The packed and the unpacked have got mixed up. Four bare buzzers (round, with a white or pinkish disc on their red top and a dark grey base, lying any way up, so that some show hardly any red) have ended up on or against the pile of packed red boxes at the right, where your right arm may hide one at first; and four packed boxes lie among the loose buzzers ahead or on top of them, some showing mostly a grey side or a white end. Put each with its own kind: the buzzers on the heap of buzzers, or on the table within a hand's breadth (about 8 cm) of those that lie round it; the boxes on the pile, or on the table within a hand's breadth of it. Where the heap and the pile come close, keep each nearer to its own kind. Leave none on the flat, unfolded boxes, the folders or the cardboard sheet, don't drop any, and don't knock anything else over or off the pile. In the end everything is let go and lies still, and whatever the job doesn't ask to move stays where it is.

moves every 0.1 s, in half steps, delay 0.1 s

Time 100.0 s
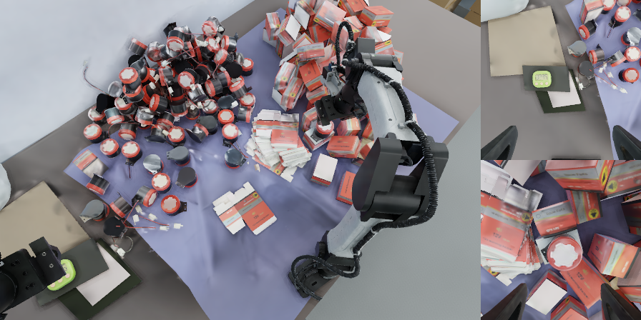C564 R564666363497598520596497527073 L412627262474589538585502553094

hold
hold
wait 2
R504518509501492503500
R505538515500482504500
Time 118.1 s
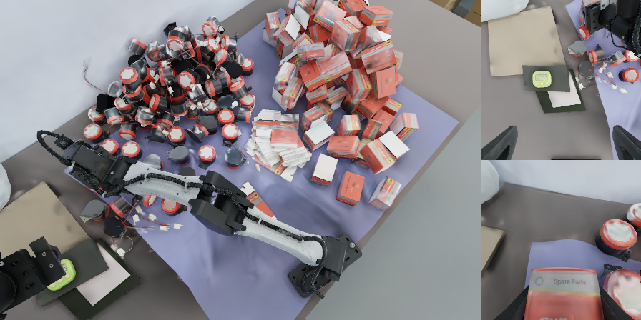C564 R390685339433558546555498583055 L412627262474589538585502553094

R499496497499498502490
R499496497499500502495
R499496497499500502495
R497482501500500504495
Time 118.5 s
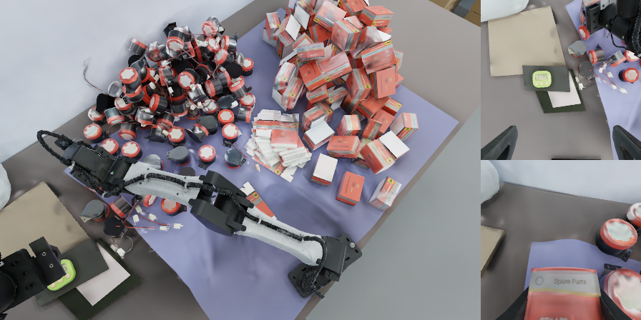C564 R390685339433558546555498583053 L412627262474589538585502553094

R494468501502500508505
R491450504504500512500
R487434506507500516500
R485416505507500519500
R485396505508500524500
R492376502508500524500
R497356498510500525500
R493358500509500527500
R489368503509500527500
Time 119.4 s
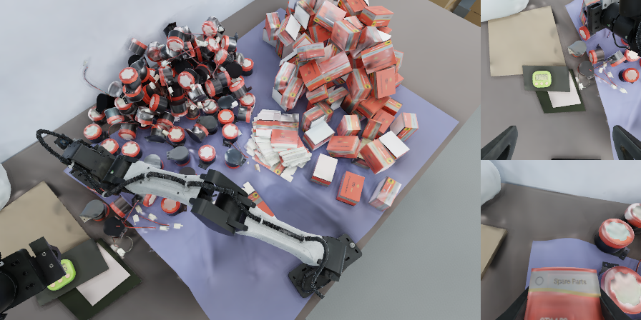C564 R391682338432558546555498584053 L412627262474589538585502553094

R486390503510500525500
R486410503508500521500
R488416504508502521500
R485412505508502521500
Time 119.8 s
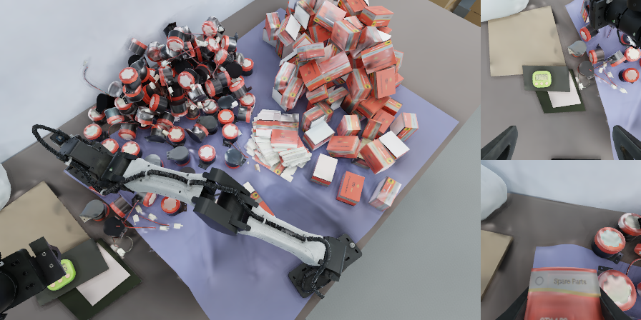C564 R391678338431556546555499584053 L412627262474589538585502553094

R485414505508502521500
R486424503507500519500
R489440503507500516500
R490462501504500509500
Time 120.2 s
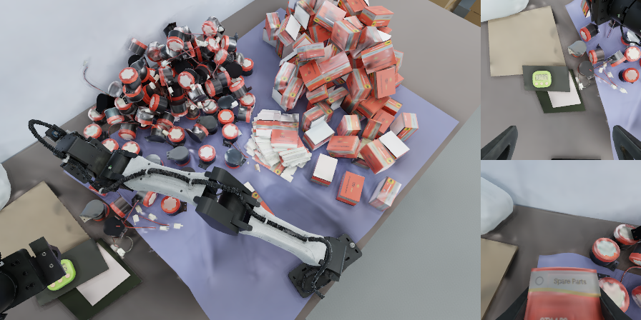C564 R390670339428551547555500584053 L412627262474589538585502553094

R494486499
R498506499
R502528497
R504534498497500493500
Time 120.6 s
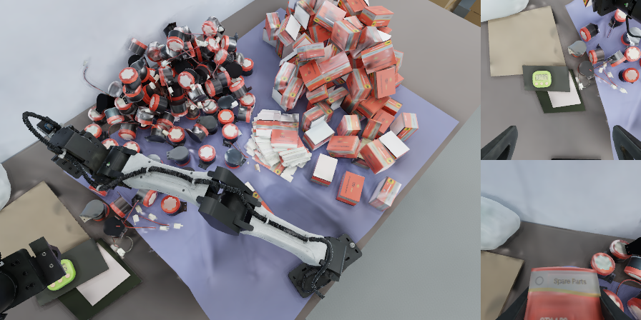C564 R388663339425545548555502584053 L412627262474589538585502553094

R504532498497500493500
R504532500497500493500
R503528499
R503524499
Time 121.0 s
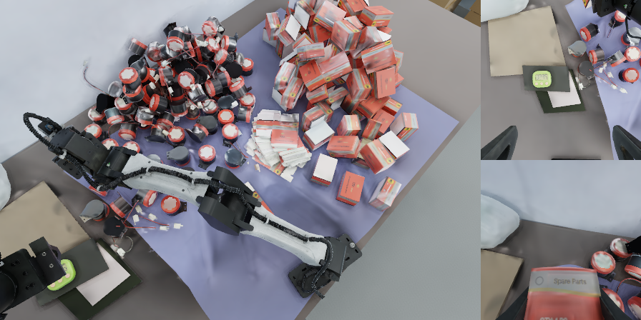C564 R389664339425546548555502584053 L412627262474589538585502553094

R501522498
R501516498
R500508500
R500508500
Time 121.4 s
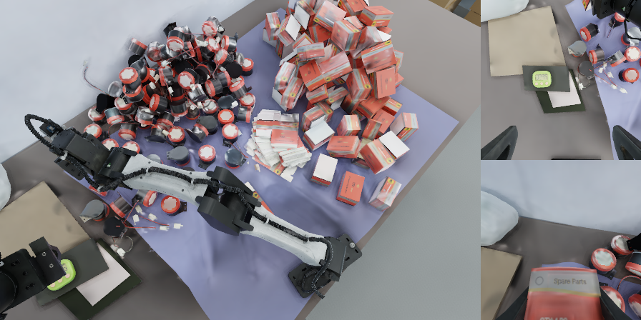C564 R389666339426548547555501584053 L412627262474589538585502553094

R500506500
R498506499
R500506500
R509496501
R519484500501502498500
R538458500500504500500
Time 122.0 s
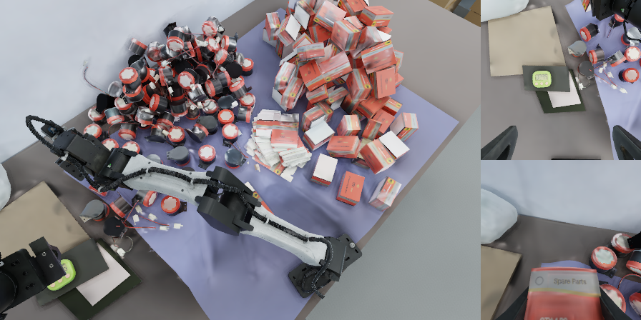C564 R390669339427550547555501584053 L412627262474589538585502553094

R548406502503506507500
R567350506507510516500
R547344511508508521500
R562350518509512520500
